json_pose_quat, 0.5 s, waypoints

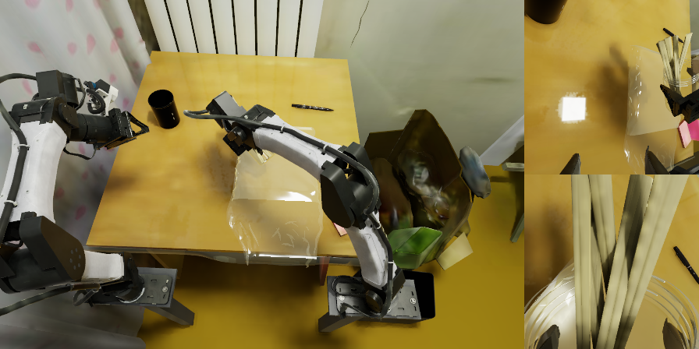R 414 31 134, 65 -3 -76, 51 -72 47, 76. L 318 293 239, 51 -47 -72, 3 -83 56, 44. Camera -147 -31 841, 51 2 -86, 5 -100 0
{"right": {"position": [0.414, 0.031, 0.134], "rotation": [0.143, 0.871, 0.347, 0.317], "gripper": 0.076}, "left": {"position": [0.318, 0.293, 0.239], "rotation": [0.277, 0.923, 0.090, 0.250], "gripper": 0.044}}

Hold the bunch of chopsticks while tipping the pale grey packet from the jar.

{"right": {"position": [0.388, 0.020, 0.144], "rotation": [0.098, 0.924, 0.318, 0.187], "gripper": 0.058}, "left": {"position": [0.330, 0.244, 0.209], "rotation": [0.486, 0.831, 0.152, 0.222]}}
